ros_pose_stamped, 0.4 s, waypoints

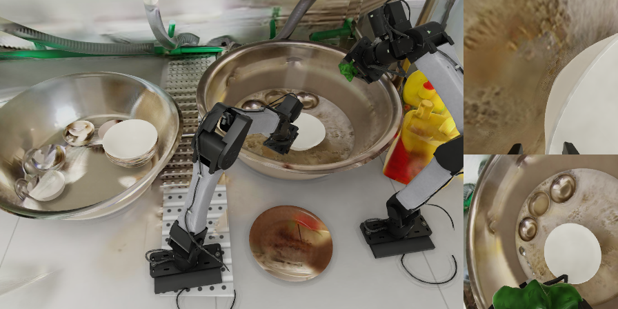R 324 -205 376, 69 12 -72, -48 -67 -57, 53. L 338 -60 69, 36 -36 -86, 61 -60 51, 32. Camera -436 254 944, 65 -11 -75, -16 -99 0
right_pose: {position: {x: 0.3243, y: -0.2055, z: 0.3764}, orientation: {x: -0.855, y: 0.356, z: -0.319, w: 0.201}}
right_gripper: {position: 0.0527}
left_pose: {position: {x: 0.3379, y: -0.0600, z: 0.0694}, orientation: {x: 0.890, y: 0.372, z: 0.101, w: 0.244}}
left_gripper: {position: 0.0319}

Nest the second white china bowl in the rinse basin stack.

right_pose: {position: {x: 0.3249, y: -0.2060, z: 0.3761}, orientation: {x: -0.857, y: 0.354, z: -0.317, w: 0.200}}
right_gripper: {position: 0.0496}
left_pose: {position: {x: 0.3384, y: -0.0617, z: 0.0714}, orientation: {x: 0.890, y: 0.373, z: 0.098, w: 0.244}}
left_gripper: {position: 0.0326}
